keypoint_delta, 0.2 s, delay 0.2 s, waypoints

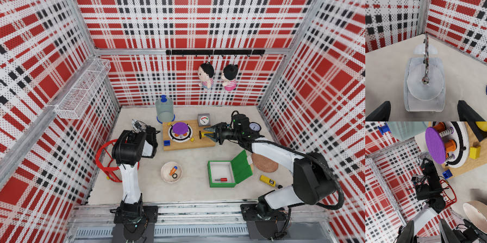R 131 634 482, -87 34 35, 15 87 -46, 31. L -270 774 603, -57 25 79, 77 -19 61, 80. Camera 837, 0 75 66, 100 -1 0

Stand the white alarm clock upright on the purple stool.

R501501500498494502498502498 L490505512497503497503501503
